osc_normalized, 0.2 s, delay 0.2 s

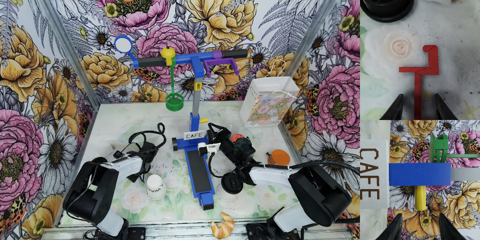R 377 -79 208, 85 52 1, 0 0 100, 49. L 276 301 19, 29 50 -82, 86 -51 0, 43. Camera -109 72 860, 64 -2 -77, -3 -100 0

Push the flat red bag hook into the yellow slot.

[0.000, 0.000, 0.000, 0.000, 0.000, 0.000, -0.05, 0.003, -0.002, -0.001, 0.000, 0.000, 0.000, 0.10]
